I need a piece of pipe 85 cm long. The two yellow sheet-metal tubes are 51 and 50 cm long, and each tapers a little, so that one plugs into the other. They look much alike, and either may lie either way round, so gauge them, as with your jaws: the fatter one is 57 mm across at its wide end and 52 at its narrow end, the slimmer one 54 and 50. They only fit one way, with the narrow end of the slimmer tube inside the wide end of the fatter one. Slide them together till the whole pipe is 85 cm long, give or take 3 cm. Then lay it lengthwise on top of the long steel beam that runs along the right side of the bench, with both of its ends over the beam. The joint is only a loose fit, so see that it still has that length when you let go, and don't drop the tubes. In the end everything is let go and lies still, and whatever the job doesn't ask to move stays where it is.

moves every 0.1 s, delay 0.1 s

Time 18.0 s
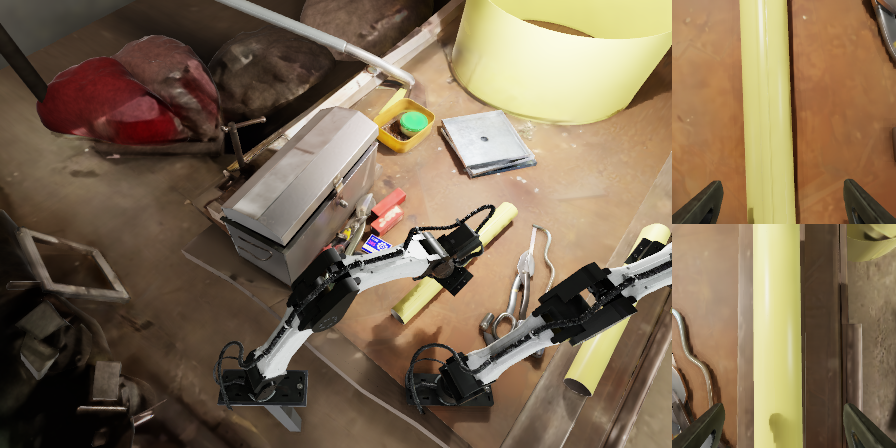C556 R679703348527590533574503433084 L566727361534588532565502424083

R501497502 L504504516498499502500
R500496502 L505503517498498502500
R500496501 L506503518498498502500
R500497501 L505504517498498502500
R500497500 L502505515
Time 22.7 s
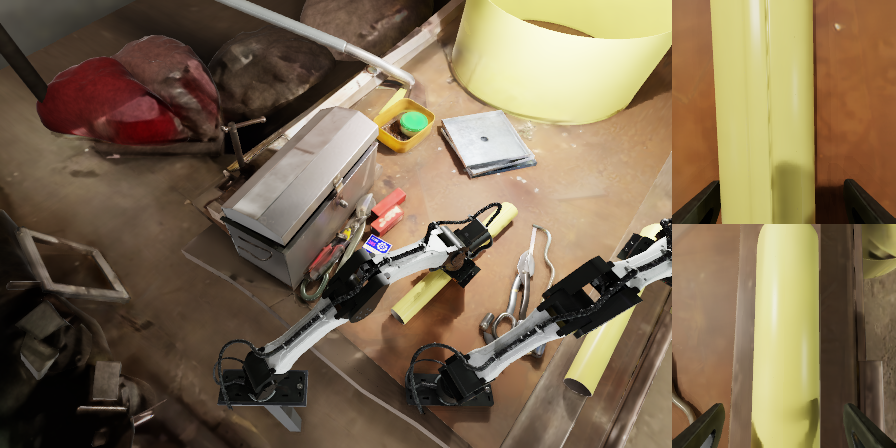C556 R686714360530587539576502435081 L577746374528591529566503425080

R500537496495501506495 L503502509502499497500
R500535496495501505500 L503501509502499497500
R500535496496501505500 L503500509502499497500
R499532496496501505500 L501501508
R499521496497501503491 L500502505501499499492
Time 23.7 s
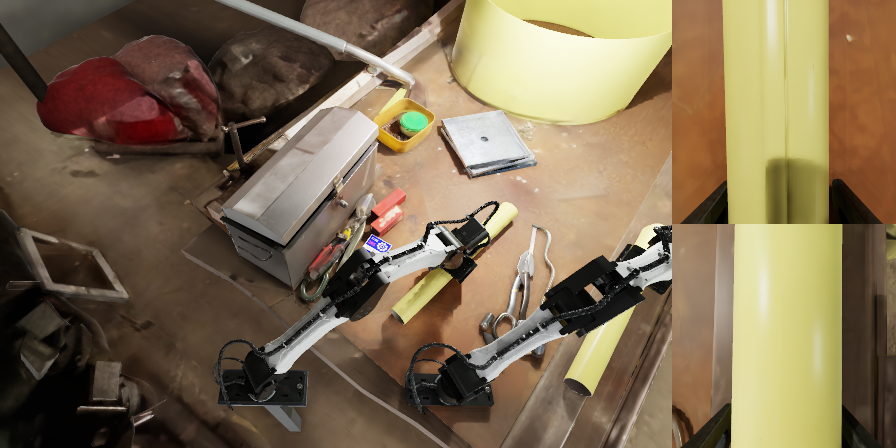C556 R686725359525590535575504435069 L578747376530590530567503426068

R501496500500500499460 L501498499500500500473
R501496500500500499460 L501498499500500500473
R501497500501500499460 L501498499500500500487
R500498501501500500460 L501498498500500500492
R500498501501500500460 L501498499499500500491
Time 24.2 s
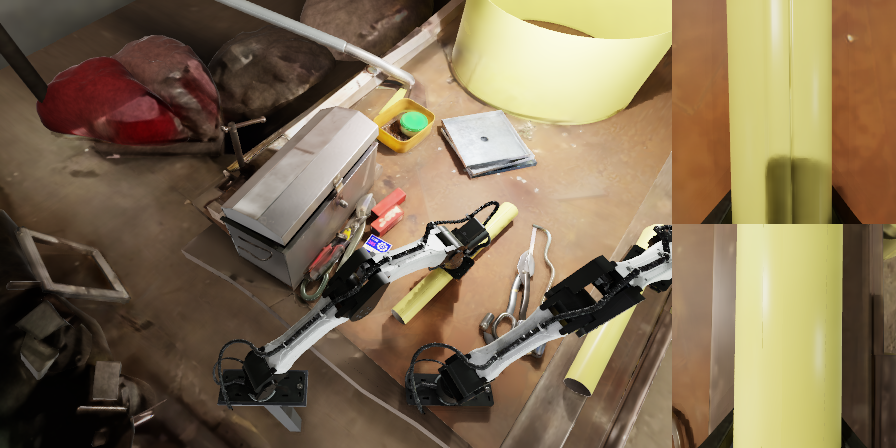C556 R686724359526590534575503434054 L578747376530590531567503426050

R501498501 L500498499499500500491
R501498501
R500498501
R501498501 L500499498
R501498501
R500498501
R501498501
R501498501
R500498501
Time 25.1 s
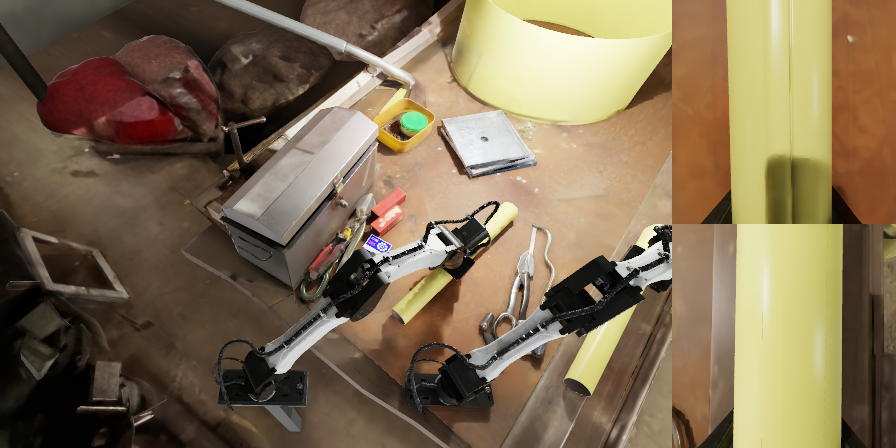C556 R686724359526590534575503434054 L578747376530590531567503426050

R501498501
R500498501
R500498501
R500498501
R500498501
R500498501
R500498501
R500498501
R500498501
R500498501
R500498501
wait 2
R500491501 L499491501
R499483501 L499484501
R495472501500497499490 L496469502501498498490
R488469498499495501490 L494457505502496496490
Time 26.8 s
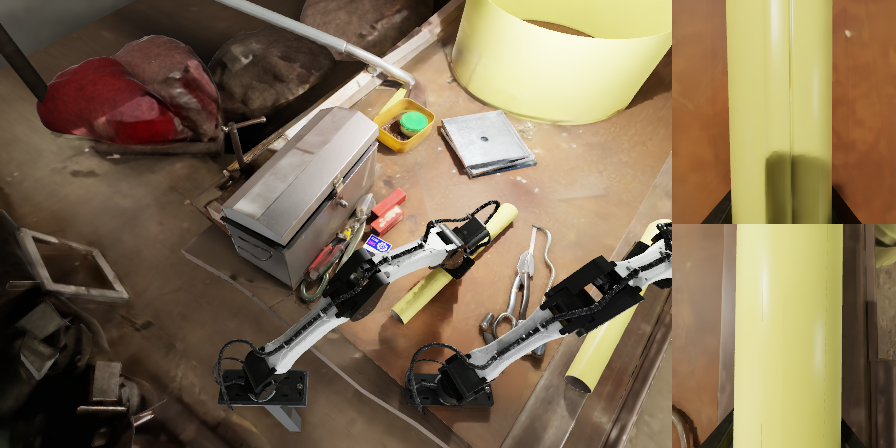C556 R688719360528588537575504434054 L577746376529591529567502425050

R476467497497491502490 L487439510503491493490
R467463498497487502490 L479418514504486491490
R469473497496488502490 L482421515505488491490
R466471498497487500490 L482420520507487488490
R465465500498486498490 L481426521508486488490
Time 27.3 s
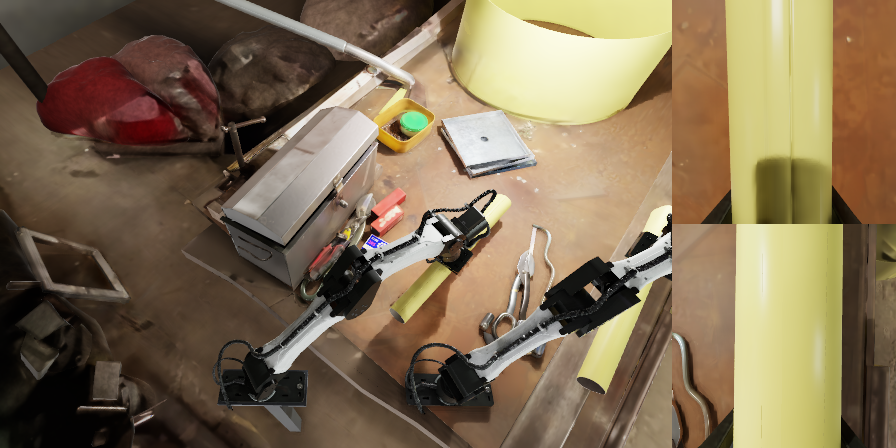C556 R684711362524588541580506440054 L572735376528592528572499431050

R462459502499484497490 L477431519507485489490
R466464501498486497490 L480442517507487491490
R464468501498485497490 L478441518508486491490
R462470501498484497490 L475439520509485491490
R458468502499482496490 L470435521509483490490
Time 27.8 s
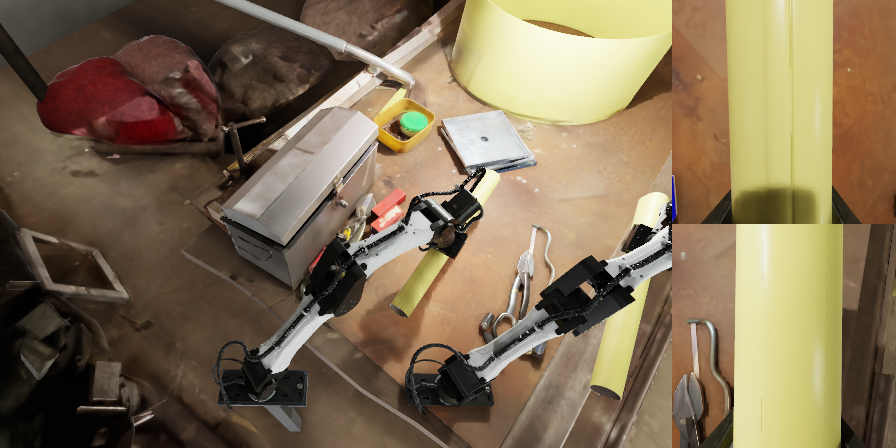C556 R676703366519586547588506452054 L566720379530590532581494442050

R462472500499485497490 L474440521510485491490
R459477500499484498490 L472438522510484490490
R456482500498482499490 L469438522510483490490
R452485500497480499490 L465438521510481490490
R458487499497483499490 L470445519510484491490
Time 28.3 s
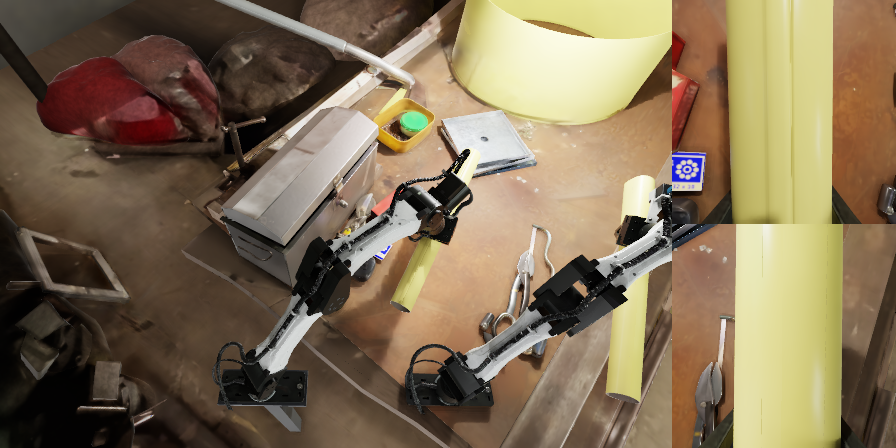C556 R668694369516584552594504466054 L558709382530588537588489453050

R456486499498483499490 L468443520511483491490
R453485499498482499490 L466443520511482490490
R449485500498480499490 L462442520510481490490
R444485501499478498490 L457440521511479490490
R442485501499477498490 L454438522512478490490
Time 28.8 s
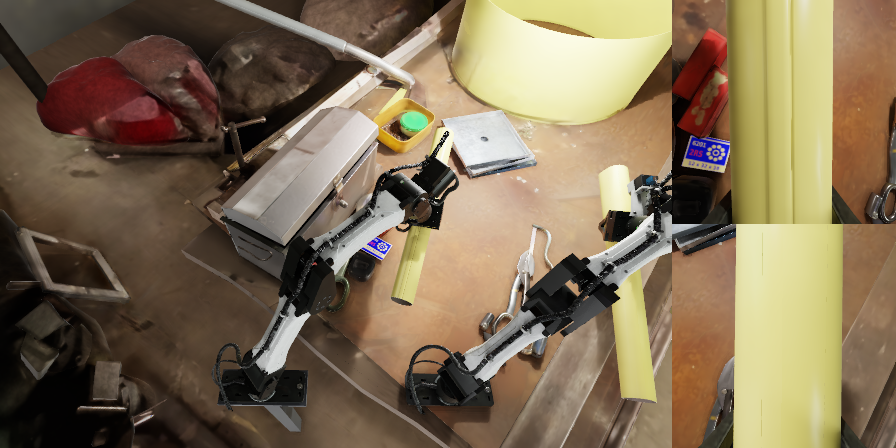C556 R655689373506582556599502486054 L547698387529585544594483471050

R444487500499478498490 L456441520512479490490
R445487500499477498490 L455443520511479490490
R443490499499477498490 L453446519511479490490
R445492497499478499490 L455450518510480491490
R442492497499478499490 L453450517511479491490
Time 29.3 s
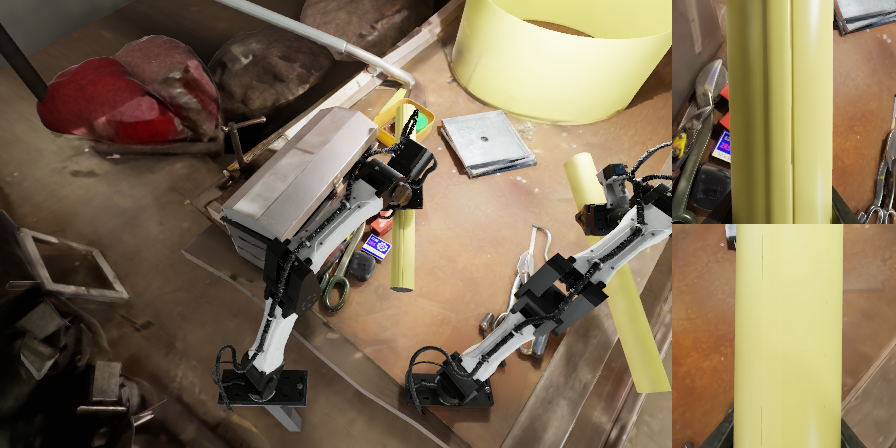C556 R641685377496581559600499508054 L534688392525582551597477489050

R441491497499477499490 L452449517511479491490
R444493496499478499490 L455451515512480492490
R442493495499478499490 L452451515512480491490
R441494494499477498490 L450451515512479491490
R445495492499479499490 L454454513511481492490
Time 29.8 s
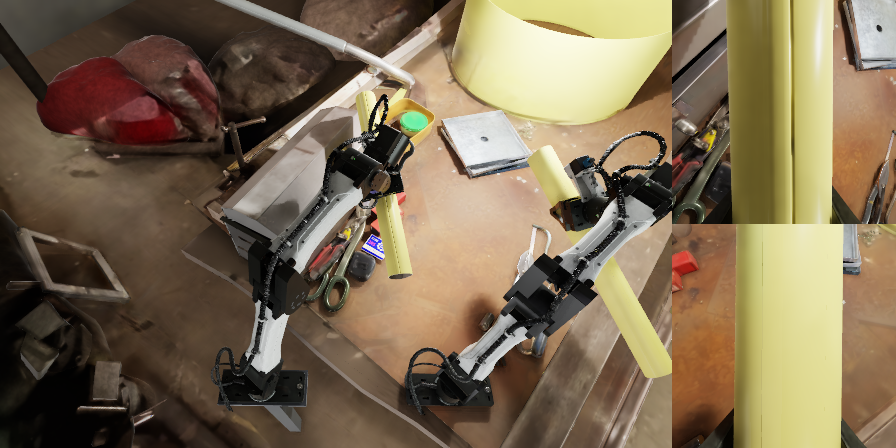C556 R623682382484579559594495533054 L520679396520580556595470510050

R443495492499478498490 L451457513511480492490
R442496491499478498490 L450458512511480492490
R445497491499479499490 L454457511512481492490
R443496490499478499490 L450457510512480492490
R443496489499478498490 L449460510512480492490
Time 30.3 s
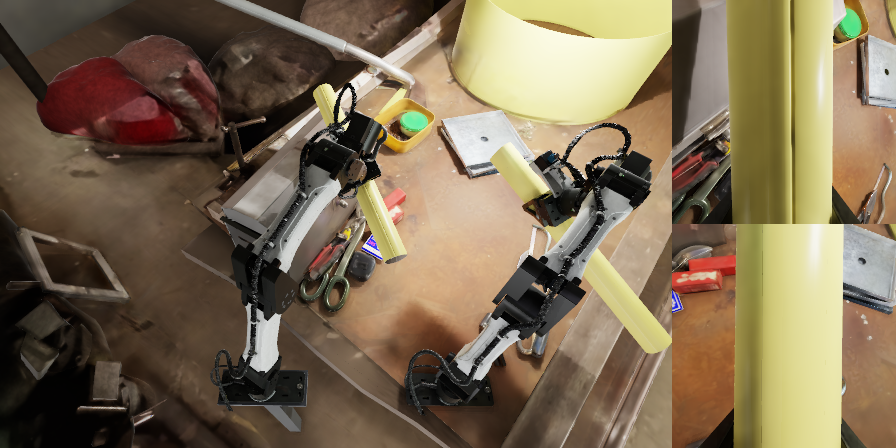C556 R606679385473578556583490554054 L505674400514579560588463528050

R447498487499480498490 L453464509511481492490
R445498486499479498490 L450466509511480492490
R444497486500478498490 L450467508511480492490
R449498486499480499490 L454469507511482493490
R447499485499479499490 L453469507511481492490
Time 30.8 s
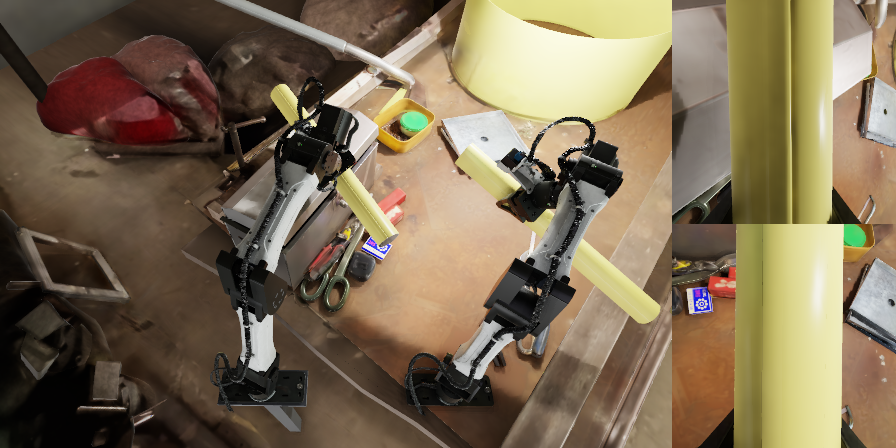C556 R590678387464578552570486570054 L491671403507578562579457545050

R446500483500478498490 L452469507511481492490
R451500482500480498490 L456470506511483493490
R449499481500479498490 L454471506511482492490
R449498480500478498490 L453472505511481492490
R454499480500480498490 L459473504511483492490
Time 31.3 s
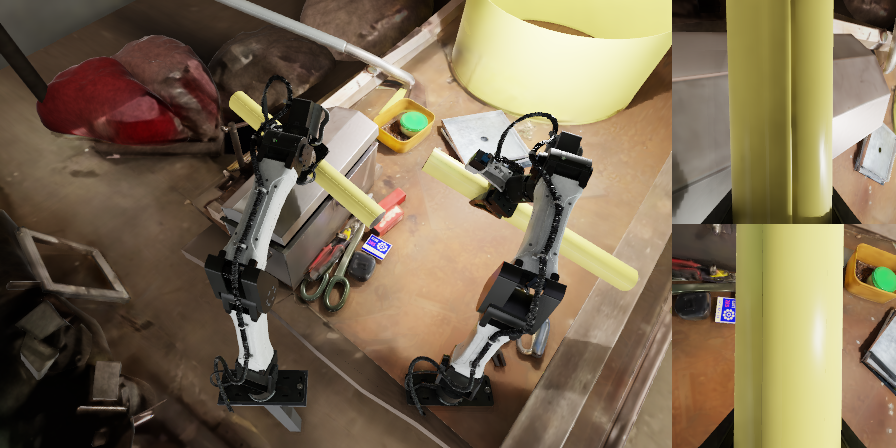C556 R573677388455577545551481584054 L475670406499578563564452560050

R457500478500481498490 L460473504511484493490
R463499478500483498490 L465474503511486494490
R466500477499484498490 L468474502512487495490
R469500478499485499490 L471473502512488496490
R474500478499488499490 L476473502512490496490
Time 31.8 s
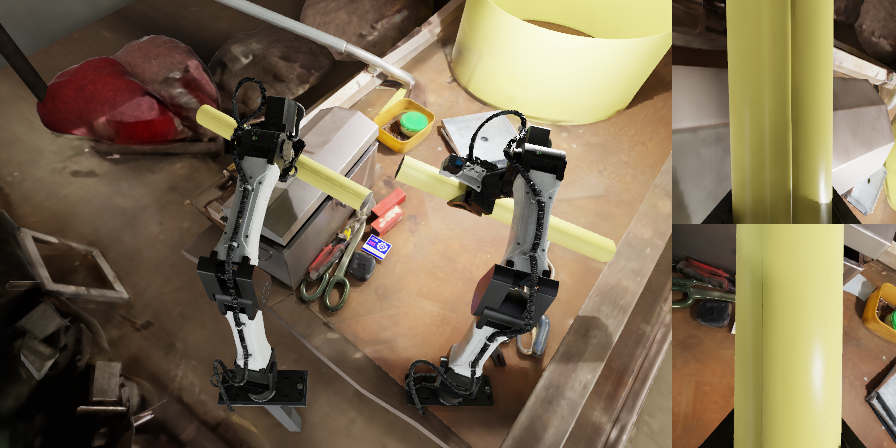C556 R559676388448577538534477591054 L463671408494579562549449571050

R479500479499489499490 L479470503513492497490
R481500479498491499490 L481471503513493498490
R483500478498491499490 L483471503513493499490
R483500478498491499490 L483471503513493499490
R483500478498491499490 L483471503513493499490
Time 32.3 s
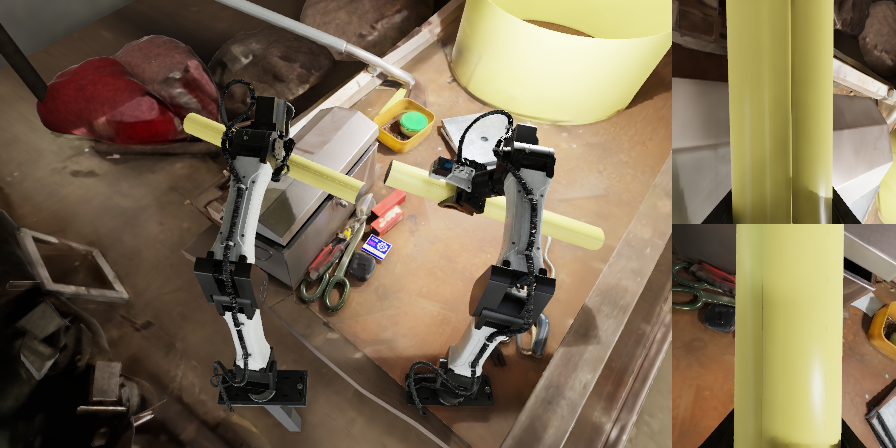C556 R553676387446577535526476593054 L458671408492579561542447574050

R484499479498491500490 L482471504513493499490
R487499479498493500490 L484471503512494500490
R490499480498494500490 L488471503512496500490
R491500481498495499490 L491471503512497501490
R492500481498495499490 L492471503512497501490
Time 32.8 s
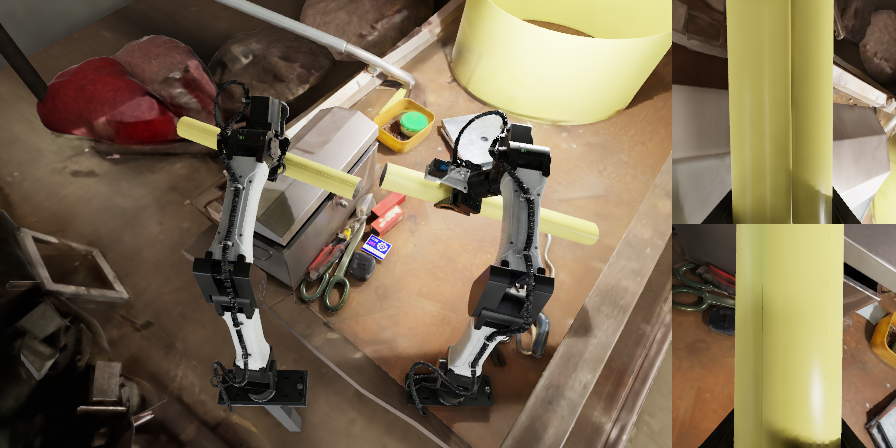C556 R551676386445576533522475594054 L455671408490579561538447576050

R492500481497496499490 L491471503512497501490
R493500481497496499490 L491471503512497501490
R494500482497496500490 L491471503512497501490
R496501486498497500490 L493474503511497501490
R498503492 L495481504509498501490
R499503497 L497491505505498501490
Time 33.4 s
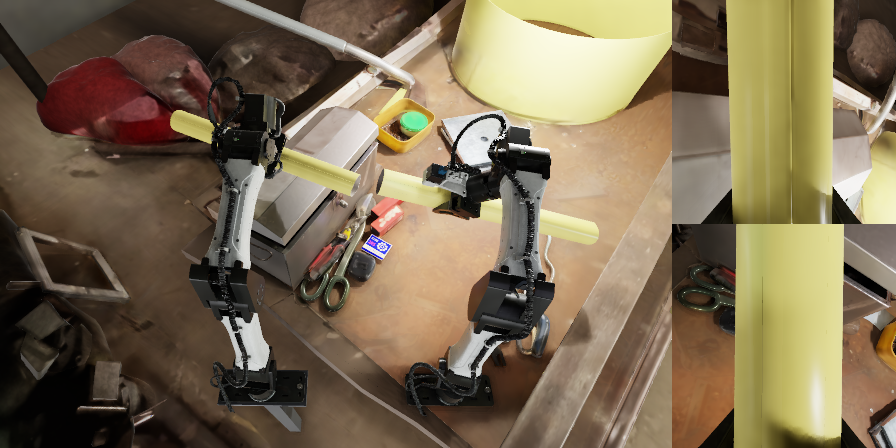C556 R549675381444577530518476595054 L454664407490573568537440571050

L498501505
L498506504
L499507502
L500508502
L500508501
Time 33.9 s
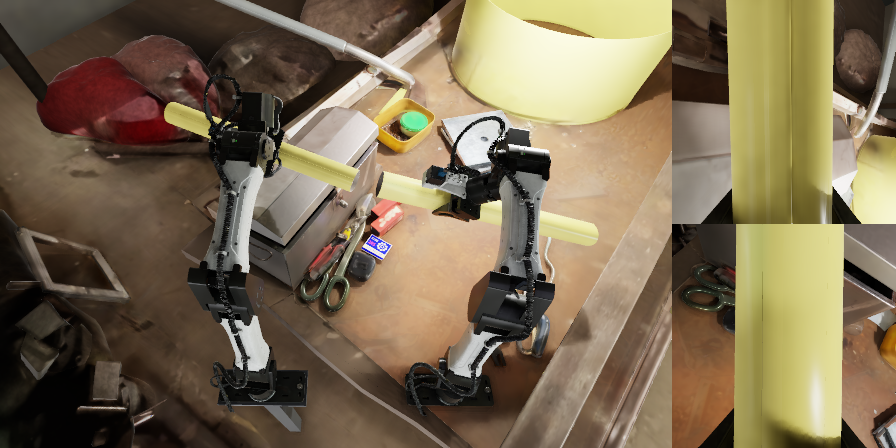C556 R549676381444577529517477596054 L453662408489571570536437569050

L500507501
L501506501
L500505501
L500505501
L500505501
L501504501
L501503501
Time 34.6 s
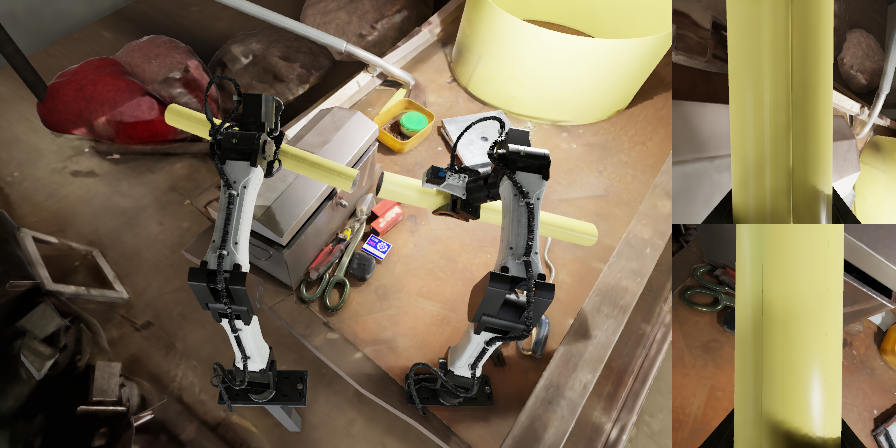C556 R549676381443577529517477596054 L453663408488571569536438570050

L501502501
L501502501
L501502501
hold
hold
hold
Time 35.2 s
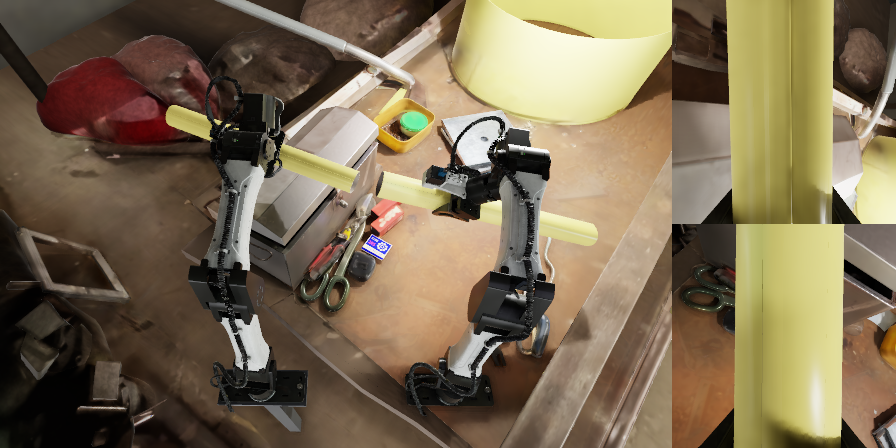C556 R548676381443577529517477596054 L453664409488572568536439570050

hold
R494501504
R488501506
R483502507499499499490
R482502510
R485502512
R487502514501502497490
R487501513501502496490
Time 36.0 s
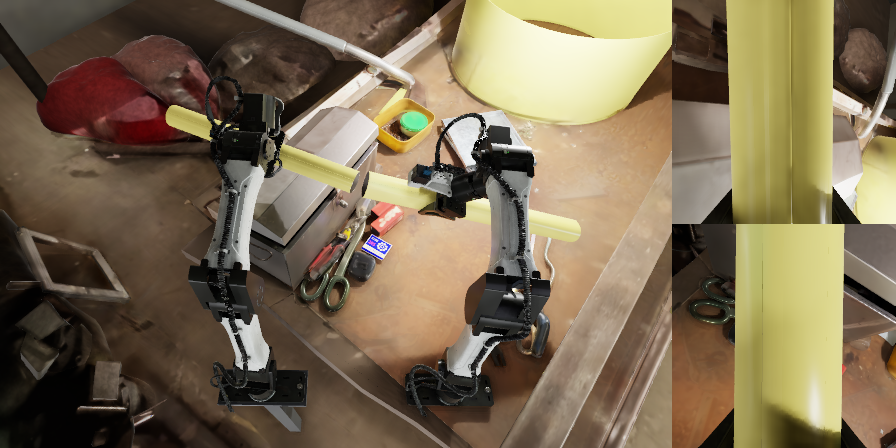C556 R540675381441577525514479597054 L453664409488572568536439570050

R487500512501503496490
R493499509502504496490
R500497506503504496490
R504495502503504496490
R505494499503503495490
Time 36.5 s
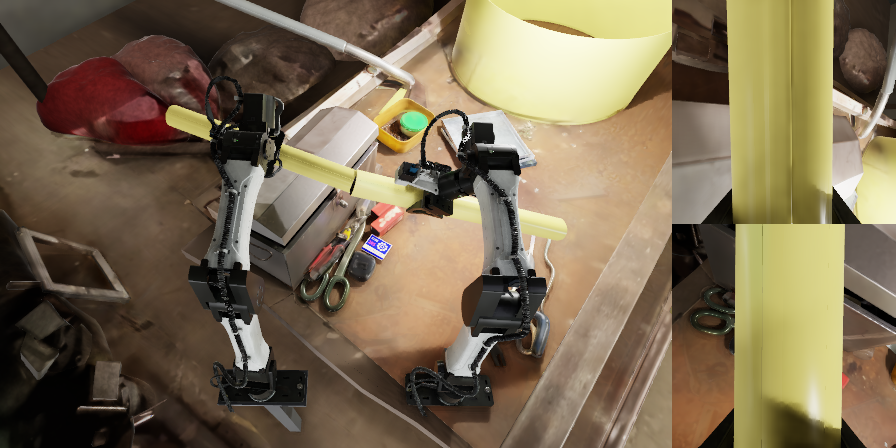C556 R534675382440577524513480597054 L453664409488572568536439571050

R504492496503503495490
R503490493503503495490
R502488490503503495490
R502487487503504495490
R501488489503503496490
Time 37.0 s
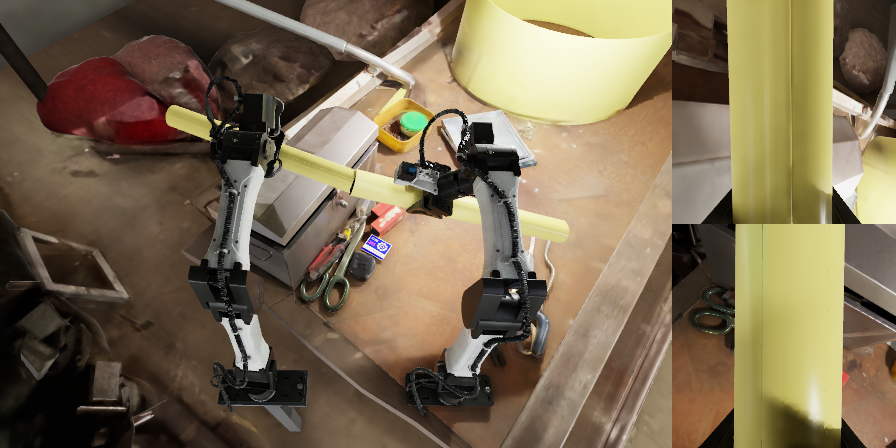C556 R534674382442578525515480597054 L453664409488572568536439571050

R501490490503502496490
R502493493502501497490
R502495494502501497490
R502495494502501497490
R502495494502501497490
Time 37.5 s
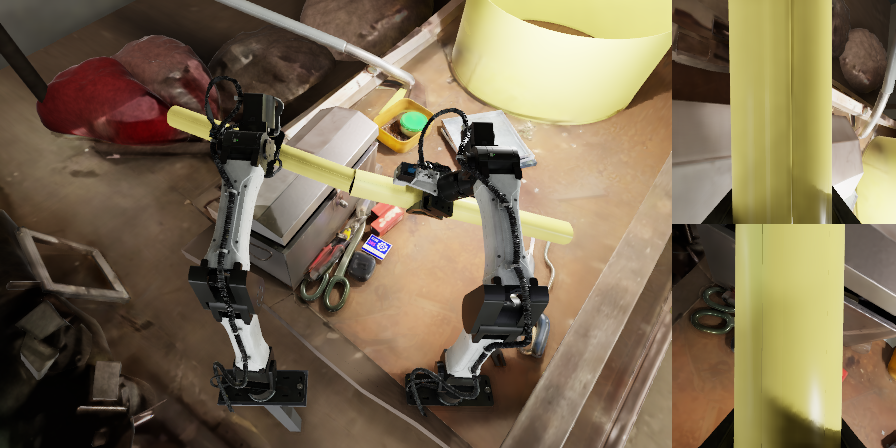C556 R534673380443578527517479596054 L453664409488572568536439571050

R502495495502500498490
R501497497
R500499498
hold
hold
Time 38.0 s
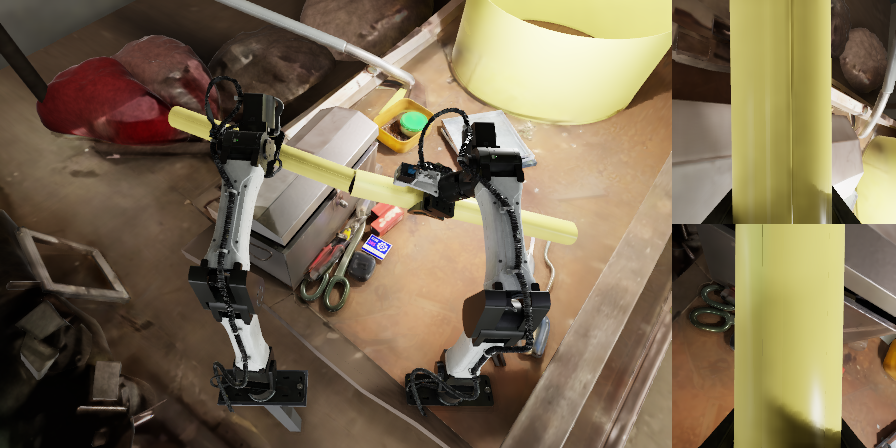C556 R534672379445579529517477596054 L453664408488572568536439571050

R498498497
R496495495
R496495495
R497496496
R497498497
R498499498
R498499498
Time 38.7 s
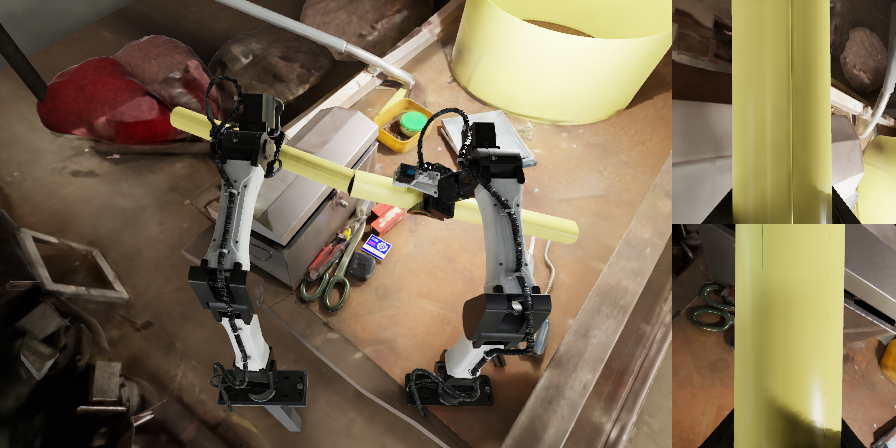C556 R534671378446579529517476596054 L453664408488572568536439571050

R498499498
R498499498
R498499498
R498499498
R499499499
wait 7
R499492497499502496490
R499486495498504492490
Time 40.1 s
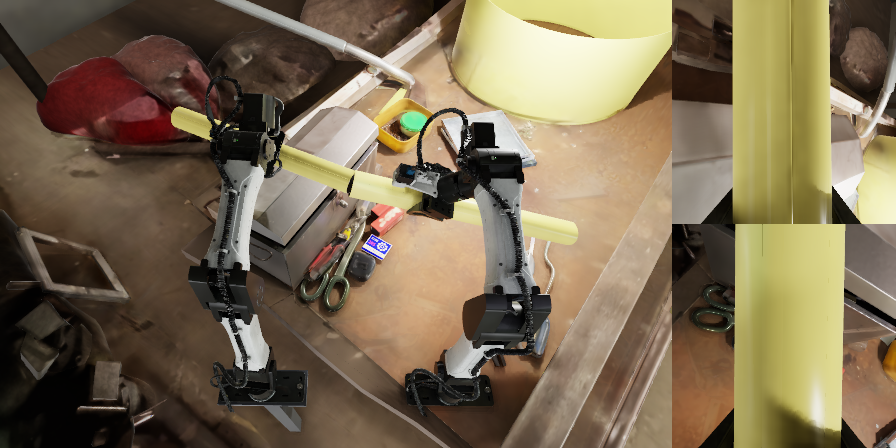C556 R533670378446579529517477596054 L453664408488572568537439571050

R500486493499508490490
R502495494498511491490
R501501493497513493490
R502498491499514492490
R500496490500515492490
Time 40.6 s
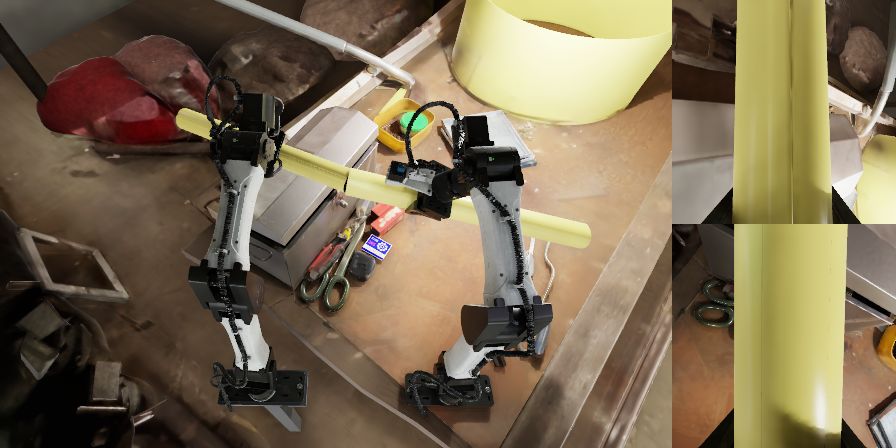C556 R531665374456584532522475594054 L453664408489572568537439570050

R499496491501514492490
R497497494501514492490
R495497497502513492490
R492497502504511492490
R489496505505509493490
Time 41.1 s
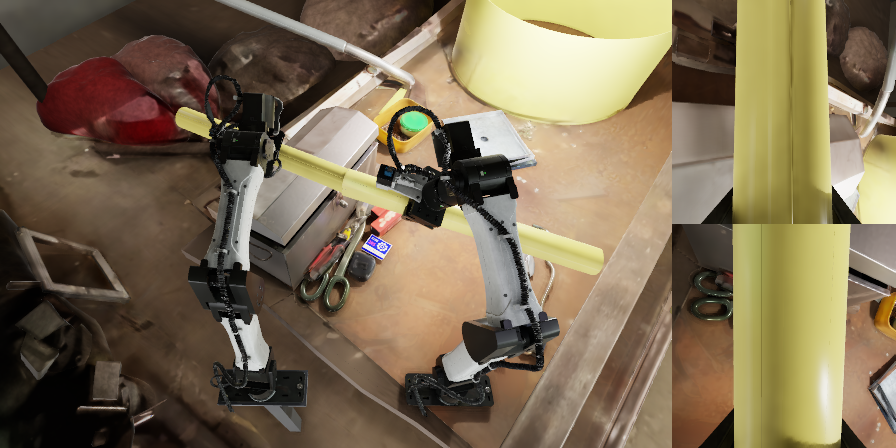C556 R530663369472588538536473589054 L452664409488572568537440570050

R488497509505507494490
R488497511506505495490 L502501500
R487498513506503496490 L503501500
R486499515505502497490 L504501500
R485499517505501497490 L504501500
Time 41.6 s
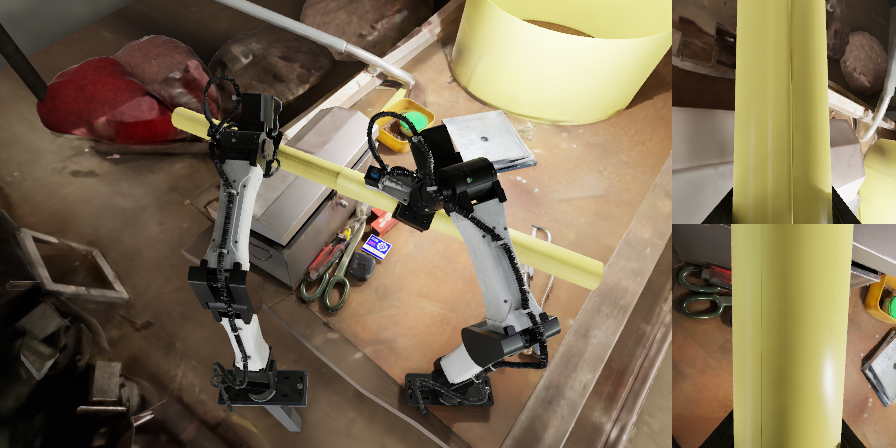C556 R528662368481589543541468585054 L451664409486572568537440571050

R483500518505500498490 L504501500
R483502518504500498490 L504501500
R485503518503499499490 L503501500
R486504518503498500490 L503501500
R487504517503497500490 L503501500
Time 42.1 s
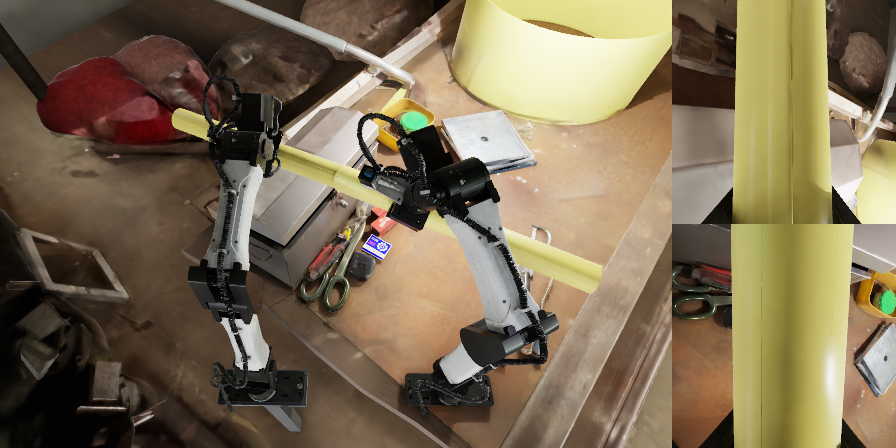C556 R526661368486588546543464583054 L452664409487572568535439571050

R487504517503497500490 L503501500
R487504517503497500490 L503501500
R487504517502497500490 L502501500
R488504516502497501490 L502501500
R489502514502497501490 L504501500
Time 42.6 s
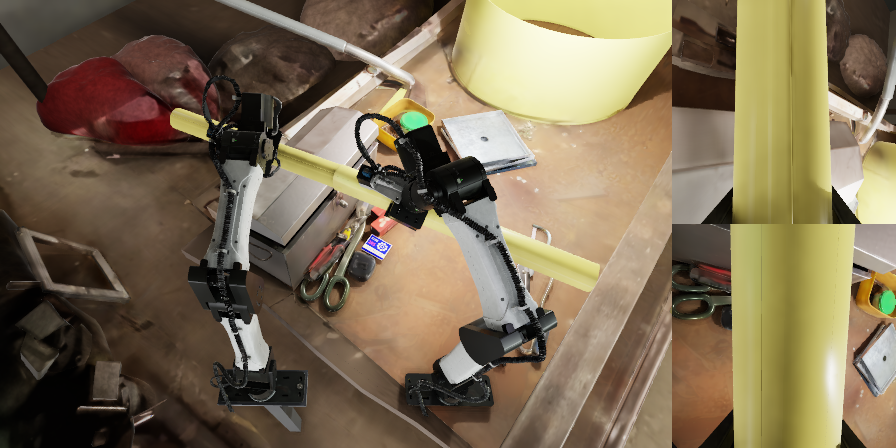C556 R526661369487588545543464583054 L451664409485571568535439571050

R490501512503497502490 L505502500499503499490
R491500511503497502490 L506502500499503499490
R491500511503497502490 L507502500499503499490
R491500511503497502490 L507502500499503499490
R493501508502499501490 L504501500501502500490
R495503506501500500490 L502500500502501501490
R497505504500501499490 L501499501503500503490
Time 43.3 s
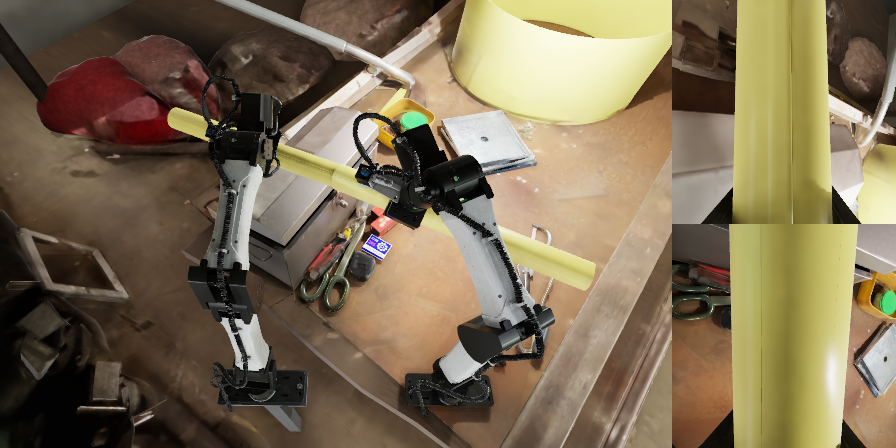C556 R525662370487588545542464583054 L450664409484571568535439571050

R498505501500502499490 L499495499505499504490
R499505499499503499490 L499491498506499505490
R499504498 L498488497507498506490
R498502499 L498485496507498506490
R496502500 L498485495506498506490
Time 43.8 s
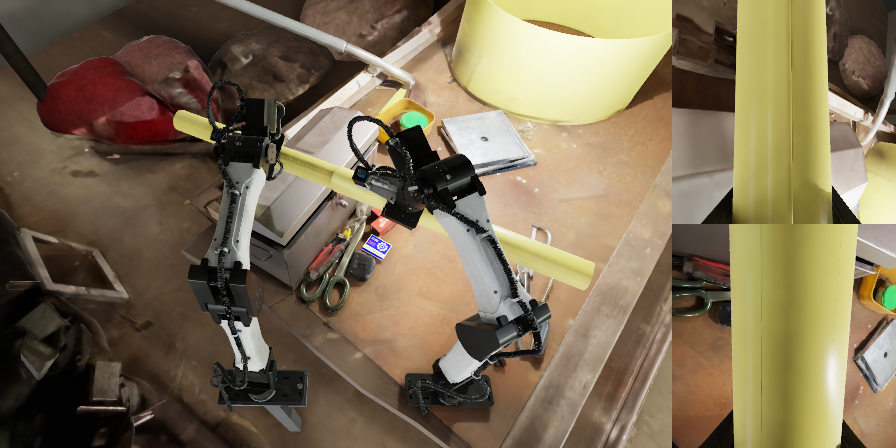C556 R525664371491589544543463583054 L452667410485570570536438570050

R493502502 L499486493505497506490
R491502504 L500487492505497506490
R489502505 L502488490505497505490
R489499505 L502486490505497504490
R490497504502500503490 L501484491505498504490
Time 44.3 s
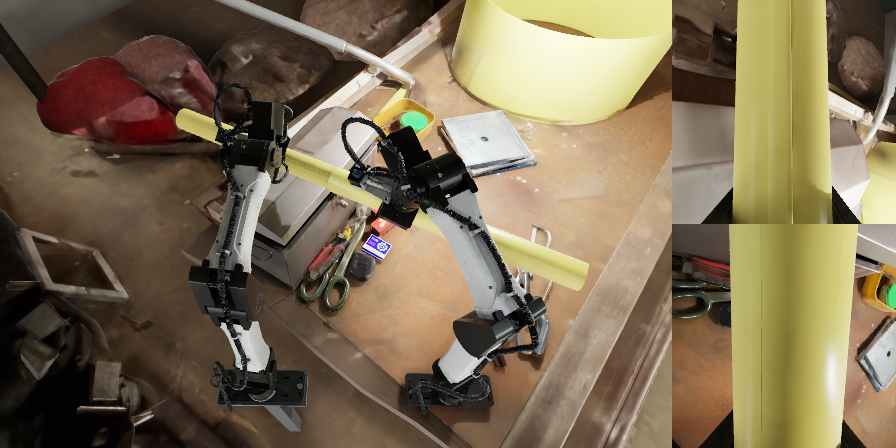C556 R523666372492590543543464583054 L454668409483570570537439570050

R490495504502500503490 L502483491506498503490
R490495504502500503490 L503484490505498503490
R489495505502499503490 L503485490505498503490
R492495504502499503490 L501485492505498502490
R495494502502499502490 L498486492504498502490
